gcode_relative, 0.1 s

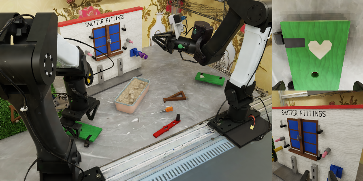R 376 -191 220, 77 63 10, 63 -77 -1, 25. L 195 198 42, 1 -1 -100, 65 -76 1, 88. Camera -355 291 545, 73 -39 -56, -47 -88 0

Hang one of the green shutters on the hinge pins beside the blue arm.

T1 G91 G1 X0.0 Y0.0 Z0.0 A0.0 B0.0 C0.0 S24.8
T2 G91 G1 X-0.2 Y0.1 Z-1.4 A-0.2 B0.2 C0.1 S88.1
